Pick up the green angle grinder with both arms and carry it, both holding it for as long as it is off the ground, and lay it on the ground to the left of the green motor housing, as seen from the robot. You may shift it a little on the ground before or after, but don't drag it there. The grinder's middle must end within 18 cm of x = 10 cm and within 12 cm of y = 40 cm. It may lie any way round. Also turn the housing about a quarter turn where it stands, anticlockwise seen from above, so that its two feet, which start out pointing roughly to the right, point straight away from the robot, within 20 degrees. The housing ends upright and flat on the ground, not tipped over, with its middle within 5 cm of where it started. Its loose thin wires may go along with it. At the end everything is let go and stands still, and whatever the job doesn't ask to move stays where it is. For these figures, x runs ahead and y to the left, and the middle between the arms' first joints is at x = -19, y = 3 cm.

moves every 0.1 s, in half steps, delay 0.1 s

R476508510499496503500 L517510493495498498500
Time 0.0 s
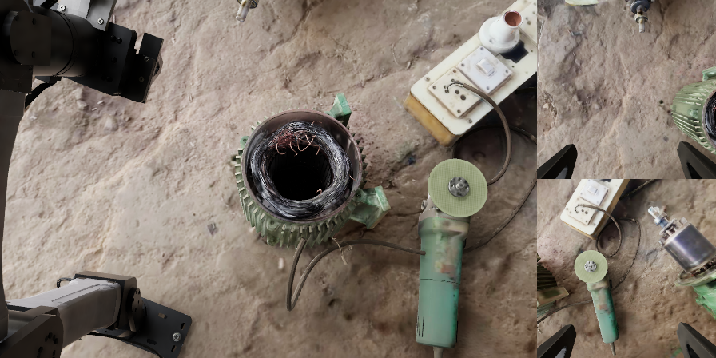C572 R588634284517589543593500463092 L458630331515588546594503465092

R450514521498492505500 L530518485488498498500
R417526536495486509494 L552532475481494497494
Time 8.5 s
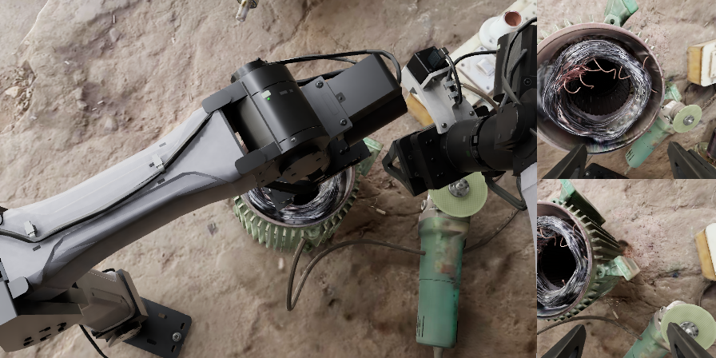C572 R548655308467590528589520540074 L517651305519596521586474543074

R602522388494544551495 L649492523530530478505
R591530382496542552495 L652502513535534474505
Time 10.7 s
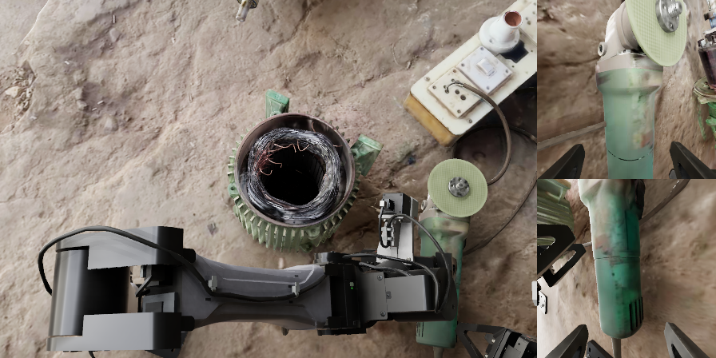C572 R572688257454573550578560484070 L558688279562571533578439484078

R491496499501502506500
R494498501 L498502496
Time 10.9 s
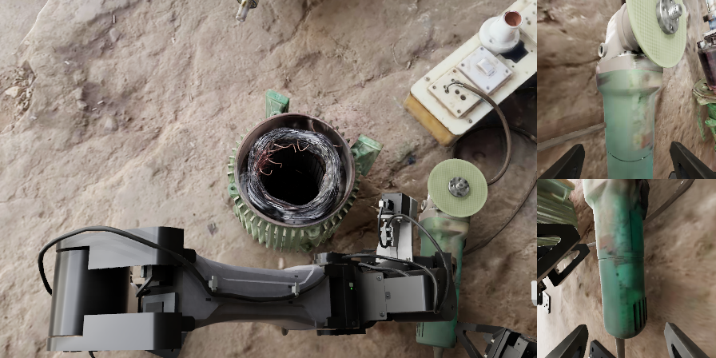C572 R571688257453572550577561485070 L558688279563570534577439484078

L498504496
L499504498
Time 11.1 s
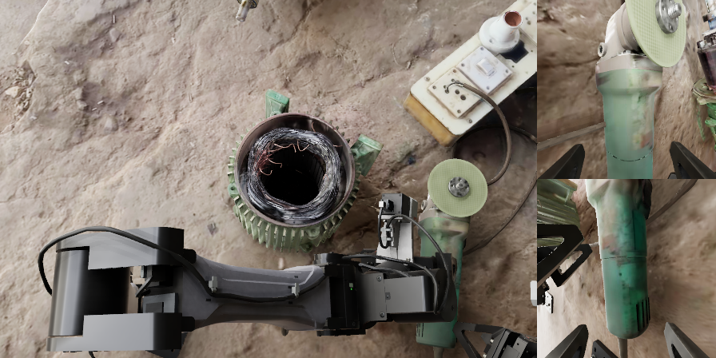C572 R571687257452572551577562485070 L558688279563570534577439484078

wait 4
R486518497 L513514501
R471536497 L529526503
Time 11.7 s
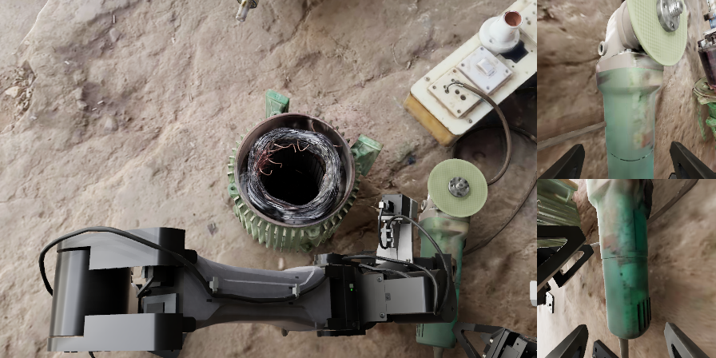C572 R570688257451571551576563484070 L558689279562570534578439484078

R463552501 L543538508
R473558509502502490500 L556530515
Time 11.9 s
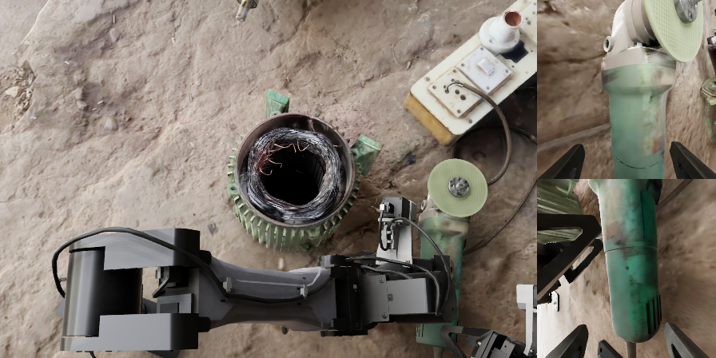C572 R565690256448569550573567484070 L559693279560572534579441484078

R488552514503502486500 L557512521499502494500
R490544513502502488500 L544514527
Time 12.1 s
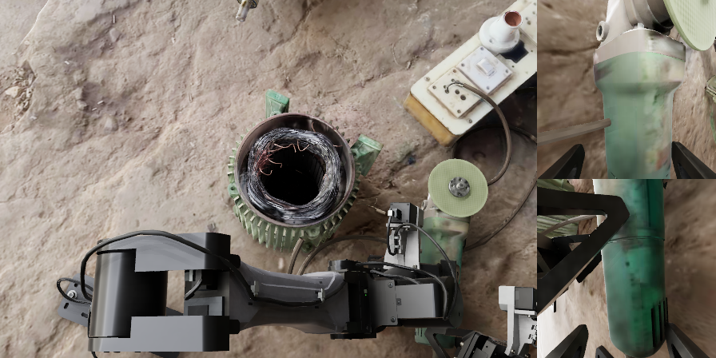C572 R562694256448570550573566484070 L563697278561571533578440484078

R498526512501504491500 L527500523
R507514510503504492500 L517500523
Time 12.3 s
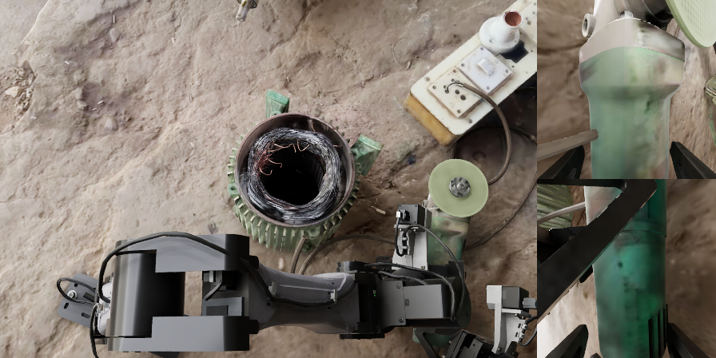C572 R560698256448570549574566484070 L566698278563570534577439483078

R516506511502504490460 L507500521497502503460
R515504509505502491460 L507500521497500503460
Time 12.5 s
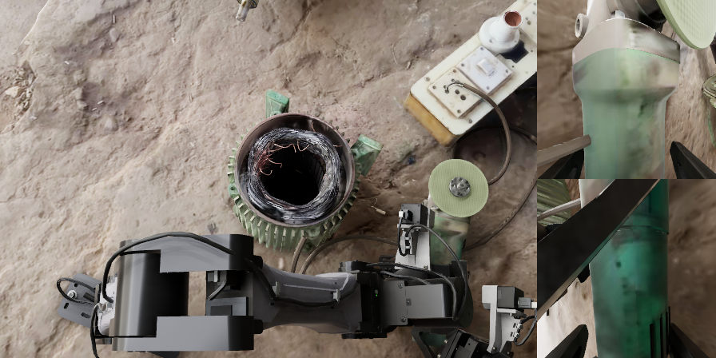C572 R559699256449571549574565483063 L566698278563570534577439483069

R515500509506502493460 L507494521496500502460
R513500510505502491460 L501492528496500502460
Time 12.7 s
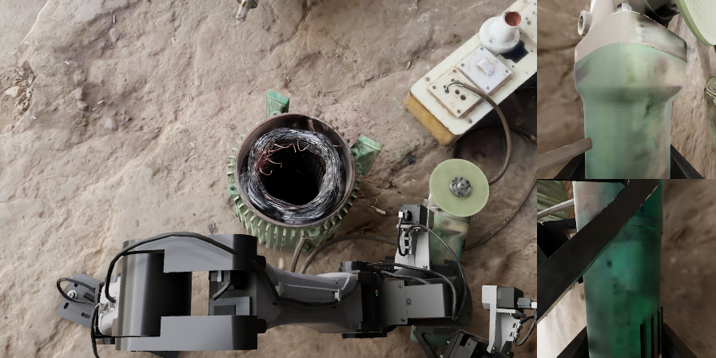C572 R559699256449571549574565483057 L566699278563570534577439483061

R513500510506502493460 L502492525496500502460
R513500510506502493490 L502492521
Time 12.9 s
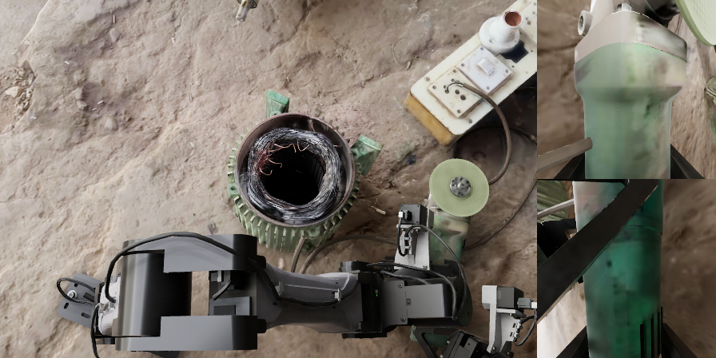C572 R559699256449571549574565483057 L566699278563570534577439483061

R513500510506502493490 L502492521
R513500510506502493490 L502492521
R513500510506502493490 L502492521
R513500510506502493490 L502492521
R513500510504502494490 L502492521
R513500510504502494490 L502492521
R513500510504502494490 L502492521
R513500510506502493490 L502492521
R513500510504502494490 L502492521
R513500510504502494490 L502492521
R513500510504502494490 L502492521
R513500510504502494490 L502492521
R514494512504502494490 L517460525499500492490
R514486513504504494490 L532430528499500483490
R516474517504504494490 L543396534500500476490
R517462519506504493490 L554362540503500466490
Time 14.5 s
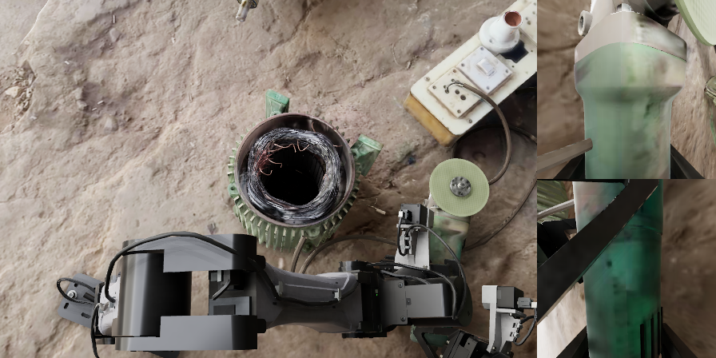C572 R559699256449571549574565482057 L566699279563570534577439483061

R517444525506504493490 L558334544504500463490
R519428529507504495490 L560308548508500462490
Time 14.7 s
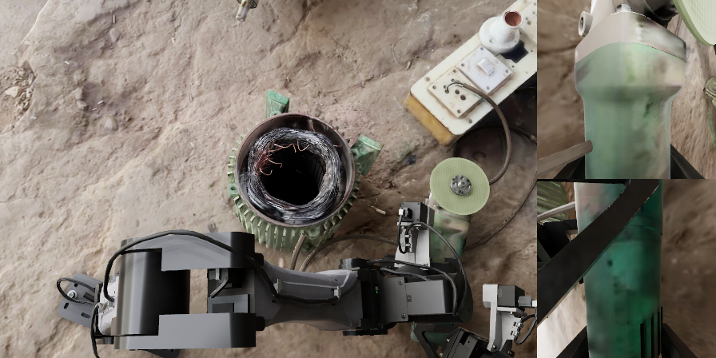C572 R560697257451572548574564481057 L567698279563571532577439484061

R520402535509504496490 L559278555509502461490
R515382539510504498490 L557250561514506461490
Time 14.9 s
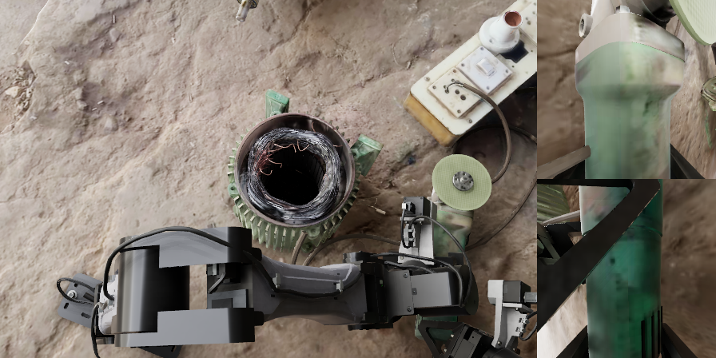C572 R561694258453574548575562478057 L568696280563572530577438486061

R509354555513504499490 L548216575518508462490
R501336569515506500490 L541190589523512462490
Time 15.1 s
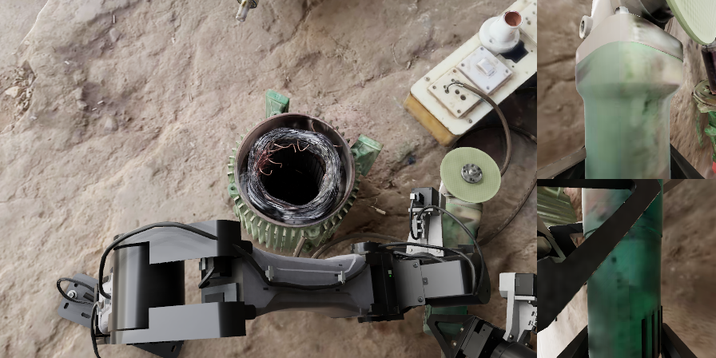C572 R562687260454575547575561475057 L570690282563572528577438487061

R494326587520508500490 L531176607526514460490
R487324597520510500490 L521170615531518461490
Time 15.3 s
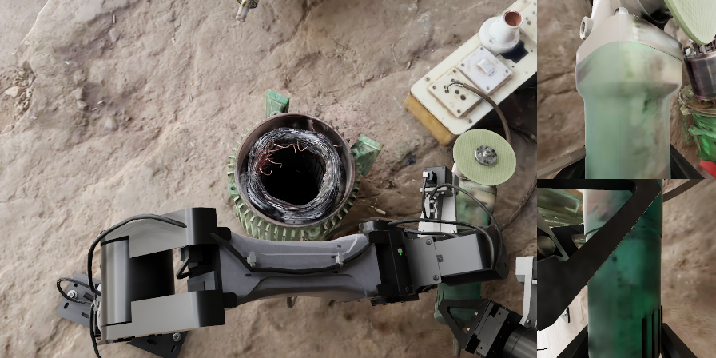C572 R564677265456576548574561472057 L572680286563573526577438487061

R464336603519506498490 L493182621531518461490
R444348607517504499490 L468192623533516460490
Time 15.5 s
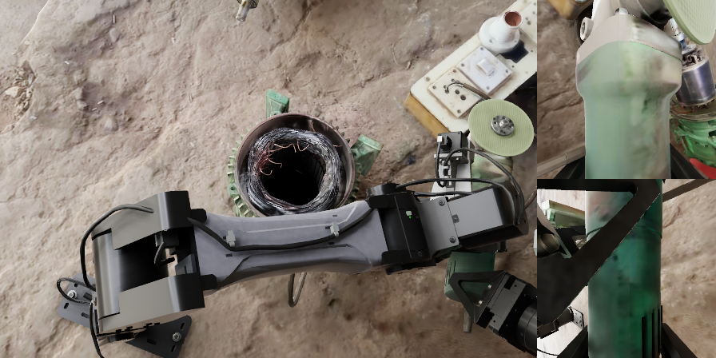C572 R563666272458576550573561469057 L572670294563574524577439485061

R408374601518496497490 L426220621535510459490
R389394596519490494490 L400238617537504456490
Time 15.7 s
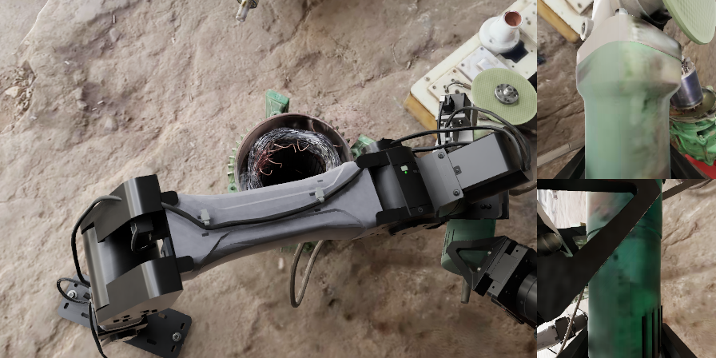C572 R559657280458575551571562467057 L568661301562576521579440484061

R374414587520484491490 L382258610541498454490
R373426579525480487490 L375270604544496451490
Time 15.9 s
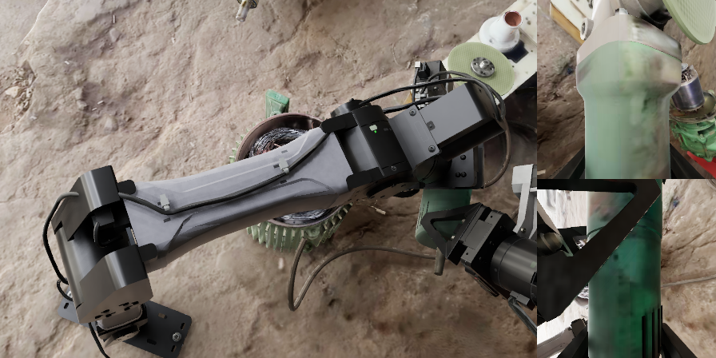C572 R549651287455574549568564466057 L558656308559578520581443485061

R371440575526478484490 L372284601548492449490
R371450575526476484490 L372294603550492450490
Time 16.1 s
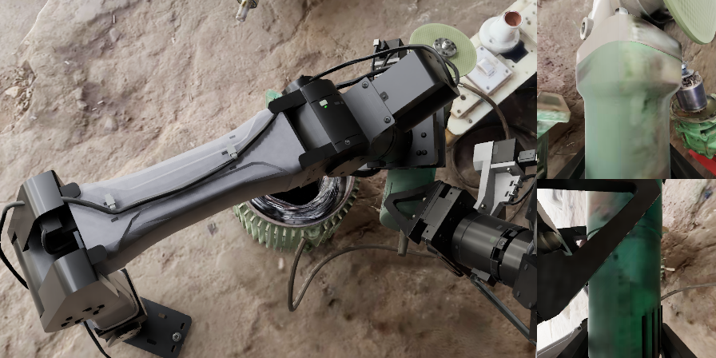C572 R537648291452574547569565468057 L545653312557579521582444488061

R369456576528476484490 L369302605555490450490
R368458577528476484490 L367306605560490452490
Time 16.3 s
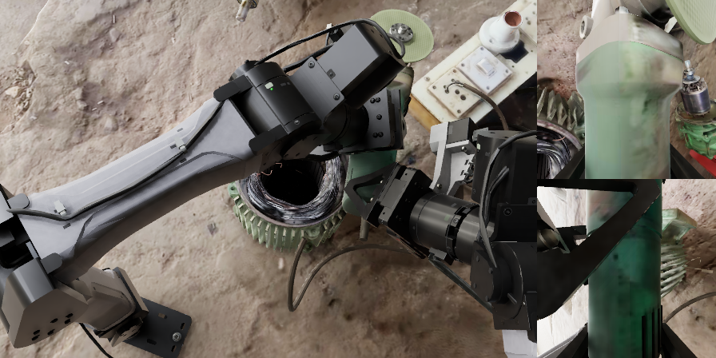C572 R526647295450574544570565471057 L533652317556580521583444493061

R366462573529476485490 L365308602563490455490
R365464571529476485490 L363312601567490458490
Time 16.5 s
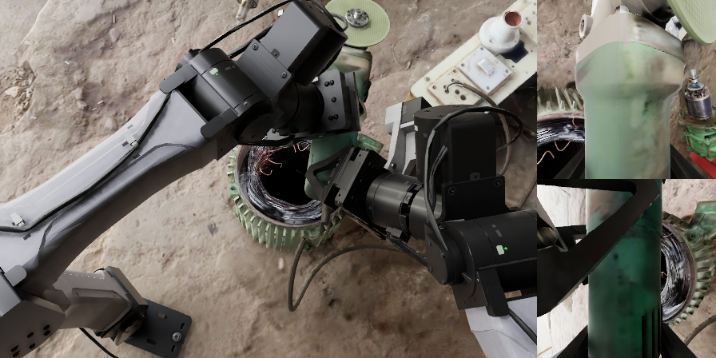C572 R515646300448574542572565475057 L521652322555580523583444498061

R364470568529476487490 L361318597568492462490
R362474564528476488490 L359324593570494465490
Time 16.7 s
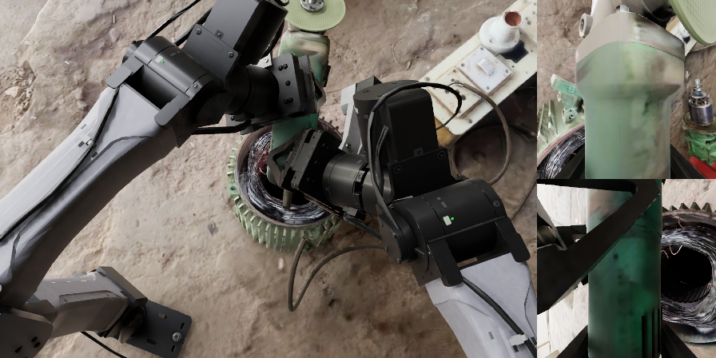C572 R503646304446574540573565479057 L508651327554580526582443502061

R360480560526478489490 L357334588572494471490
R361486558524478490490 L358342585574496475490
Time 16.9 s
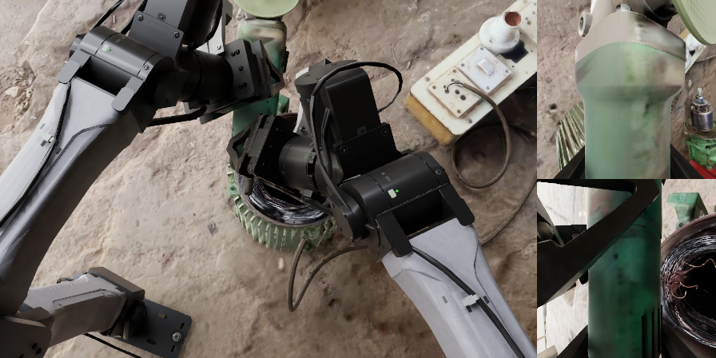C572 R491646309444574538575564485057 L495651331553580529582443507061

R360494554523480492490 L357354582576498478490
R361502551523482492490 L357364577576500485490
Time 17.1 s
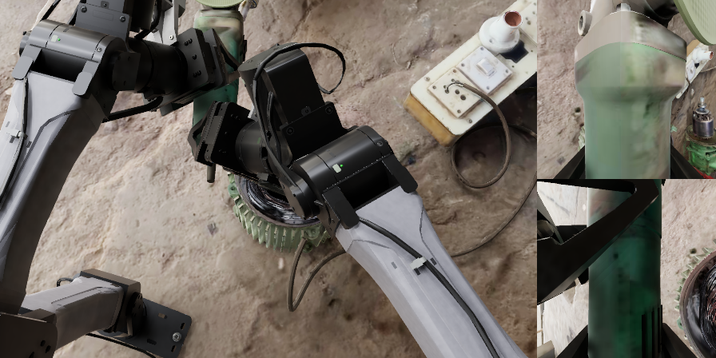C572 R480647312442574535576564490057 L481651335552579532581442512061

R361516547521484493490 L362380573577504486490
R364528543518488492490 L367394570576508489490
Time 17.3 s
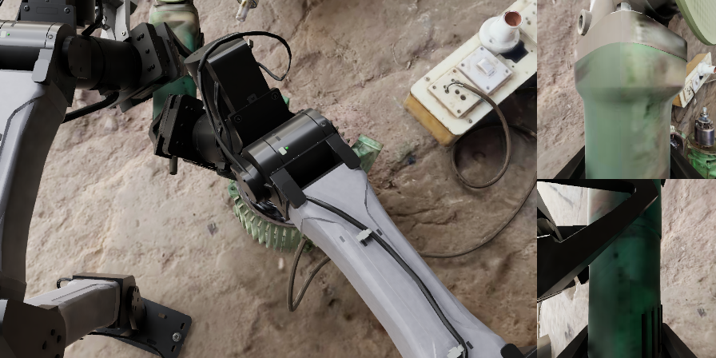C572 R467648315440573533576565497057 L468652338550579536580442517061

R377560533517494493490 L383428561572512491490
R386586523515496494490 L394452552571516493490
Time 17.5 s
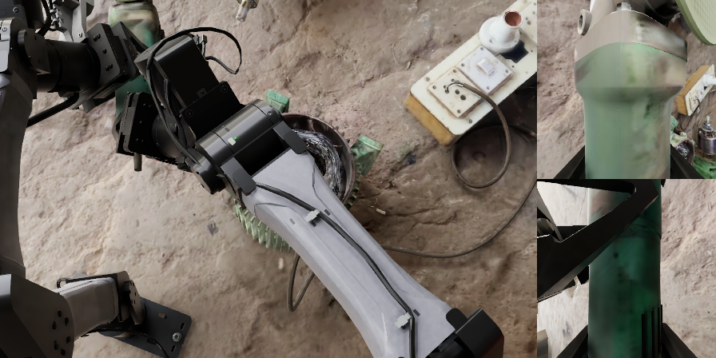C572 R456651316438572531576565501057 L455655339548579539579442521061

R407614507515502494490 L419480539571520493490
R421632504517504495490 L434494539576522494490
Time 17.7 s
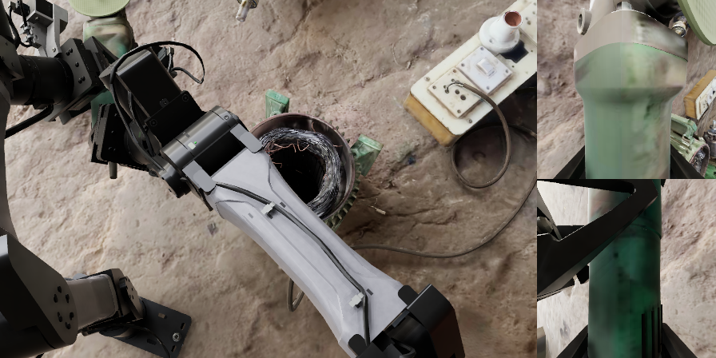C572 R447659315438573527577564502057 L445664338548579538577441524061

R439634509520508496490 L454494546579524496490
R448630516521508498490 L461486556580524498490
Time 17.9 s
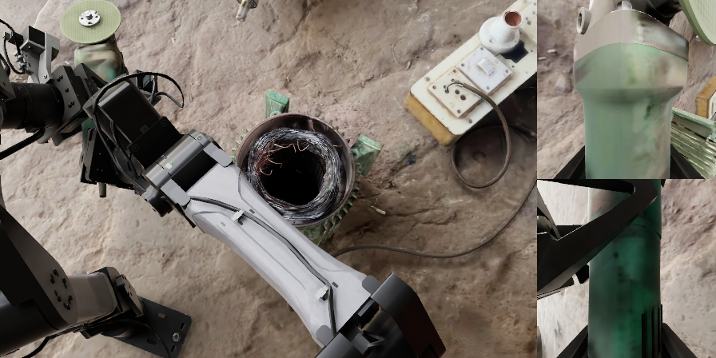C572 R442671311439575525578563502057 L440675334549579536576441526061

R460614528523508499490 L472466571582524499490
R468602536526508500490 L480454580584524498490
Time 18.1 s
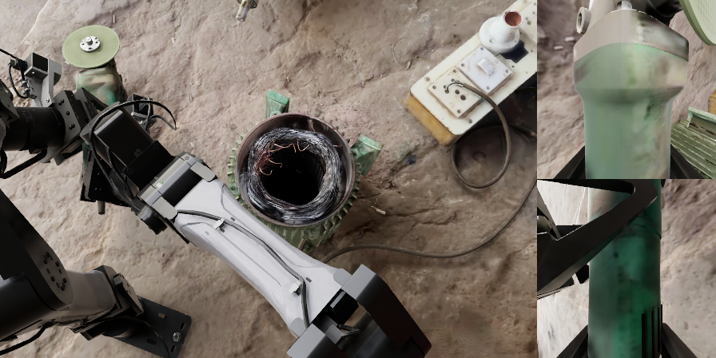C572 R439681309439575525578563501057 L437686332549579535576441527061

R480588539526508500490 L490440583584522497490
R487582540523508499490 L495432585582522497490
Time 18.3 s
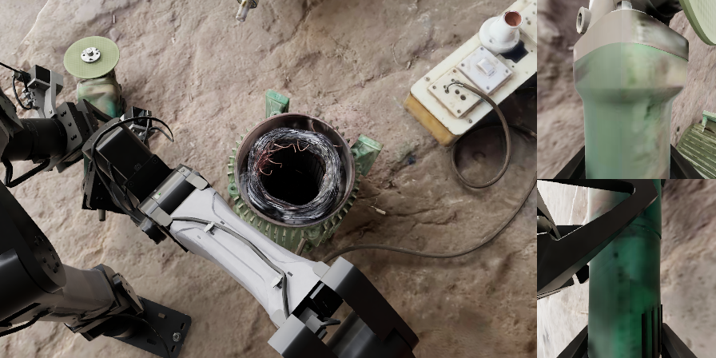C572 R437688309439575526578563502057 L435693331549579536576441526061

R491570541521508498490 L499422583579522496490
R495574539518508497490 L501430582572520495490
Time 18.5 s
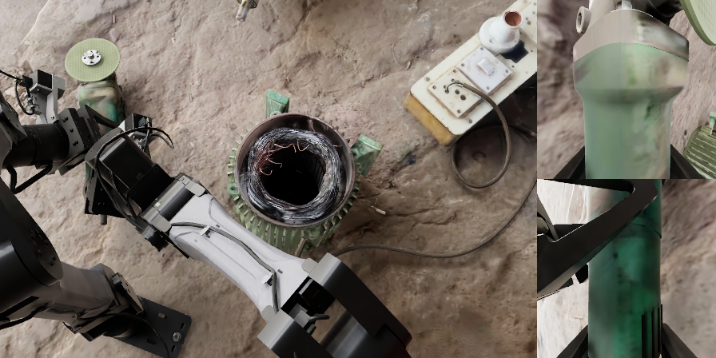C572 R436692309438573528577563504057 L434695332549578540577440521061

R499572533514508496490 L500440572561516495490
R502570530511508495490 L501450563552514495490
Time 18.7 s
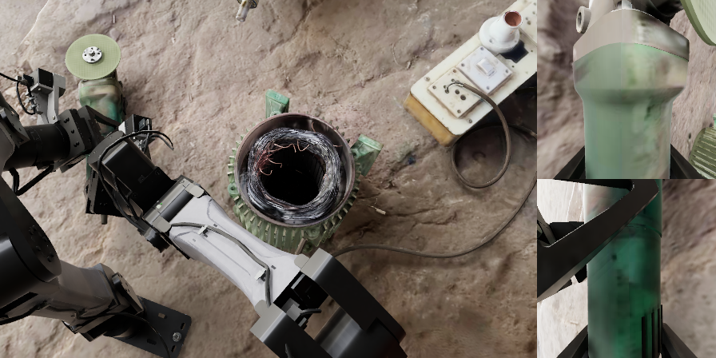C572 R435694310438572530577564505057 L434696334549576543578440517061

R504560524508508494490 L500458550541510495490
R505554522507508495490 L500468539532508497490
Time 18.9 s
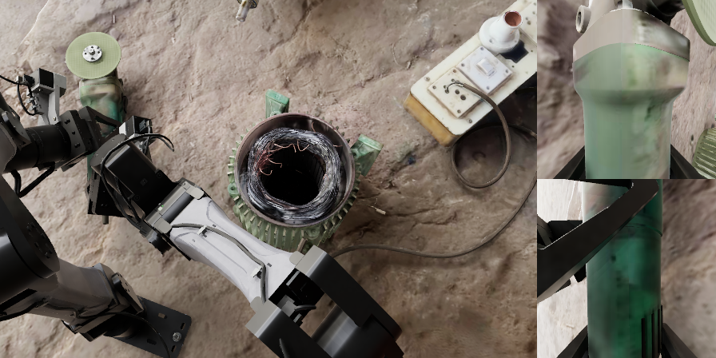C572 R435696311437571531577564507057 L434697334550574545578439514061

R506548519504508494490 L499478529522504499490
R506544519504510494490 L498490520513504501490
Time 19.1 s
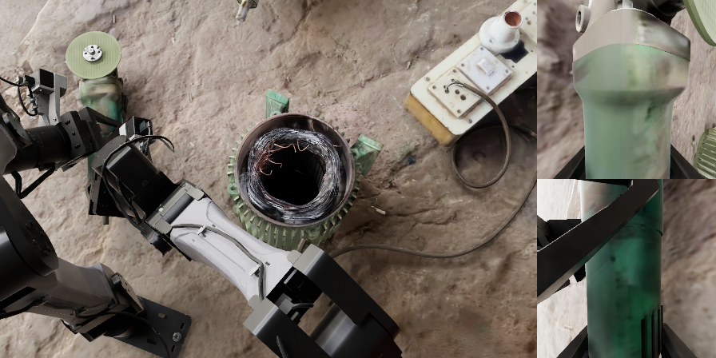C572 R435697311437571532576564508057 L434697335550574545578439512061

R506544519504510494490 L498488520513502499490
R507544521504510494490 L498488520513502499490
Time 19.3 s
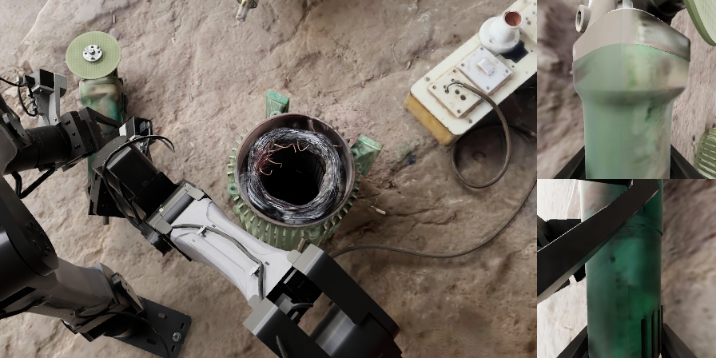C572 R435697311437571532576564508057 L434698335550574546578439512061

R506542519504508494490 L498488520513502499490
R508540518503508492490 L498486520513502499490
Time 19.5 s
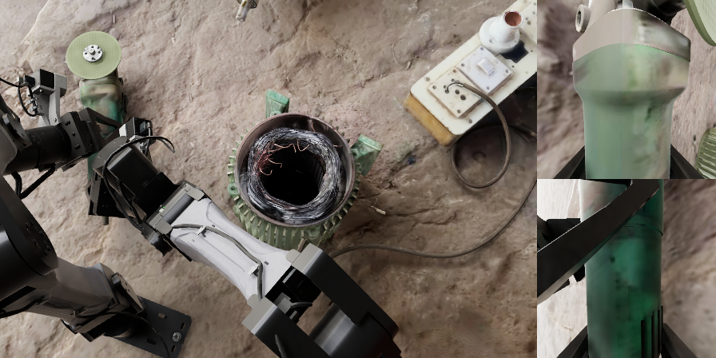C572 R434697311437571531576565508057 L434698335550573546579439511061

R508540518503508492490 L498486520513502499490
R508540518503508492490 L498486520513502499490
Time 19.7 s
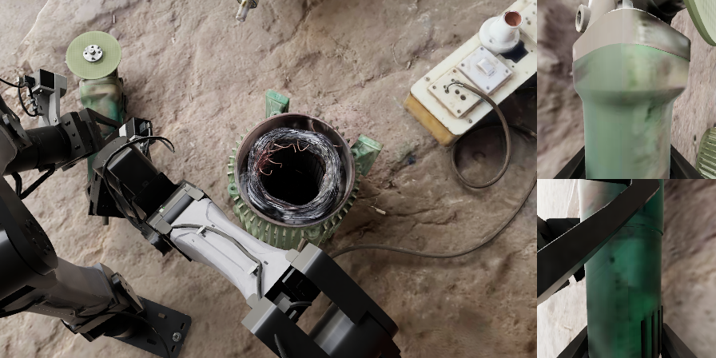C572 R434697311437571531576565508057 L434698335550573546579439511061

R508540518503508492490 L498486520513502499490
R508538518503508492490 L498486520513502499490
R508538518503508492490 L498486520511502500490
R508538518503508492490 L498486520511500500490
R508538518503508492490 L498486520511500500490
R508538518503508492490 L498486520511502500490
R508538518503508492490 L498486520511502500490
R500500500500500500490 L500500500500500500490
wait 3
R501512502
R501522502
R501522502500502500514 L500500500500500500519
R501522502500502500513 L500500500500500500519
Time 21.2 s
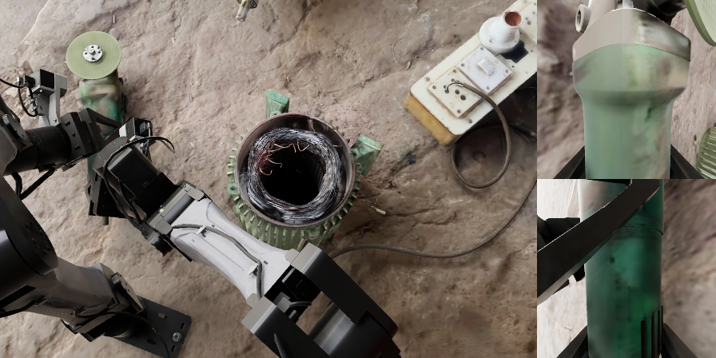C572 R434698311436571531576565508057 L434698335550573546579439511061

R501520502499502498512 L501498502500500500518
R501514506 L495500498
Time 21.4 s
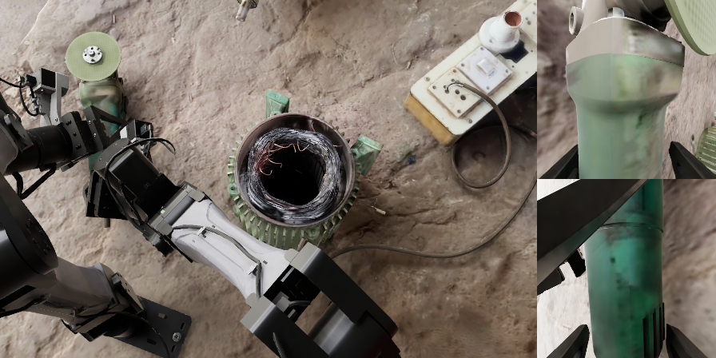C572 R434698311436571531576565507068 L435697335552572547578438509077

R501514506 L495502498
R501514506 L495502498
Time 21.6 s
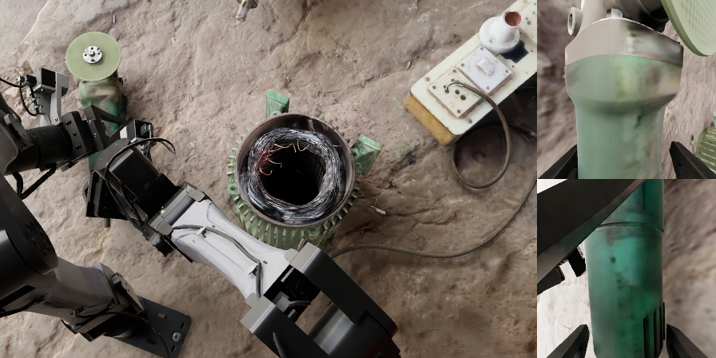C572 R434698311436571530575565507068 L435697335552572547578438509078

R501514506 L495502498
R507508506 L484490494
R514500503 L476478491
R523486499 L461458486
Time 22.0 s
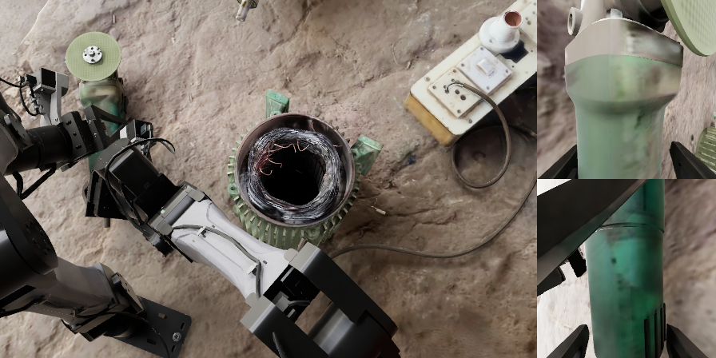C572 R434698311436570531575565507068 L435697335552572547578438509078

R534474494 L447438484
R541448489 L435416485
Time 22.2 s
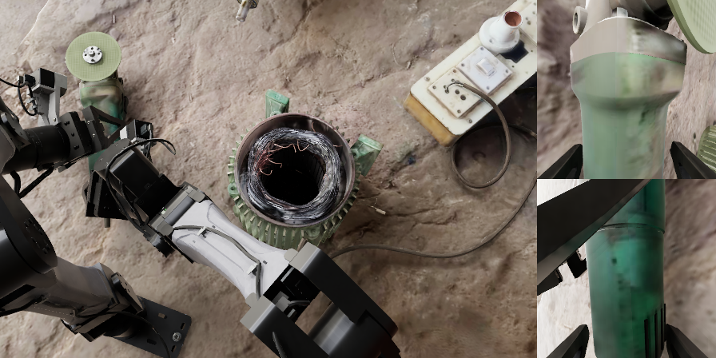C572 R434698311435570531575566508068 L432697334550574545579440510079

R546422485 L436398488
R538396488 L450402491504504494500
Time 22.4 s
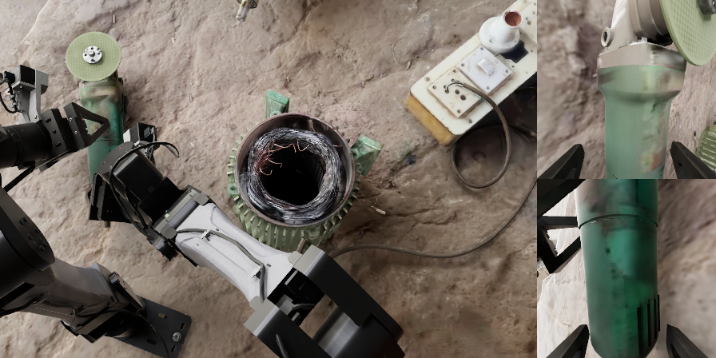C572 R436698309437571530576565507068 L426692334548575546580442512079

R528368494 L464412492501504493500
R518362501509500505500 L481426491501504491500
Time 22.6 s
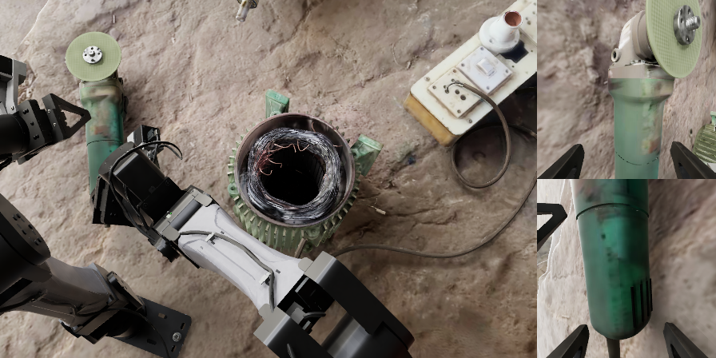C572 R439696306439574528578563505068 L421687335547575546581443511079

R511364506509502507500 L486432493502502490500
R507386510510502509500 L491444493503500492500
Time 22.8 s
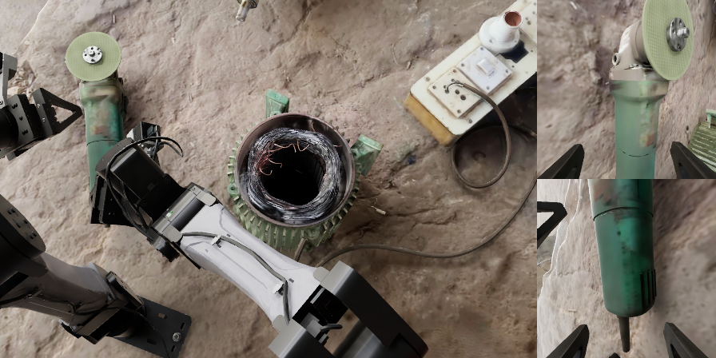C572 R440690306439574527578562505068 L419684335548576545581442511079

R507408510509502507500 L495452493503498492500
R507422510511500506500 L497458493506498493500
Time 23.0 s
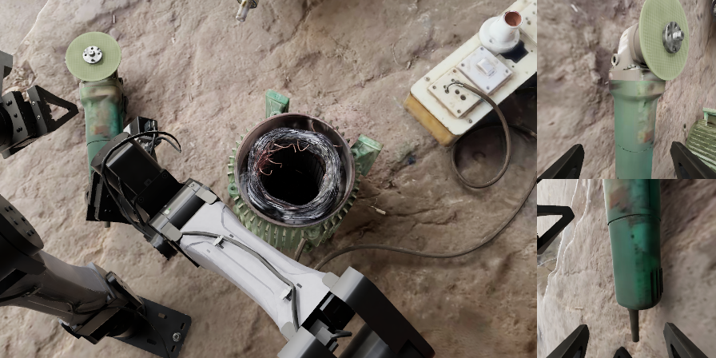C572 R440687305439574527578562505068 L419683335549576544581442511079

R506422513512500508500 L496460495506498493500
R502420514513502510500 L495458498507498495500
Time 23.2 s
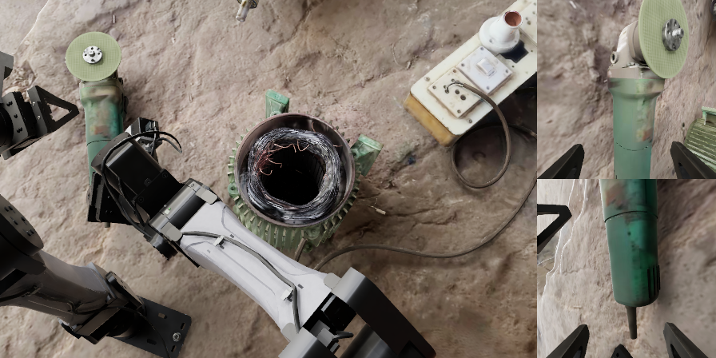C572 R441687305440575527579561504068 L419683334549576543580441511079

R501418517514502512500 L495458498507498495500
R500422515514502512500 L497462499507498495500
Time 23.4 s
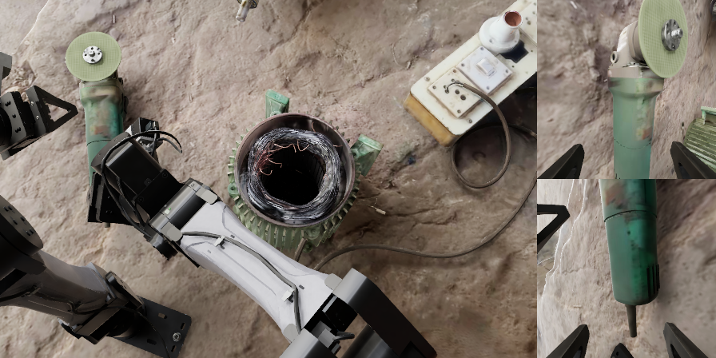C572 R441686305440575527579561505068 L418682334549576543580441512079

R500438515510500509500 L504472498507500495500
R502468510506500504500 L510480498506500493500
